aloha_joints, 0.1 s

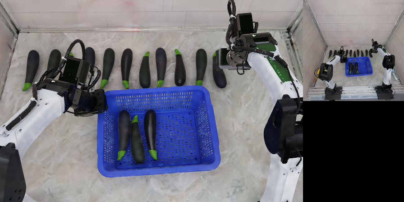R joints 6 125 109 -51 4 5, 514 -261 108, 38 -3 -93, 1 100 -3, 61. L joints -14 98 68 -41 16 -23, 356 164 98, 23 -35 -91, -5 93 -37, 13. Camera 0 7 883, 43 0 -90, -1 -100 0
[-0.245, 1.713, 1.195, -0.715, 0.283, -0.409, 0.14, 0.103, 2.189, 1.904, -0.898, 0.063, 0.093, 0.66]

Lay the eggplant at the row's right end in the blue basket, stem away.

[-0.245, 1.713, 1.195, -0.715, 0.283, -0.409, 0.07, 0.102, 2.214, 1.873, -0.805, 0.013, 0.035, 0.66]
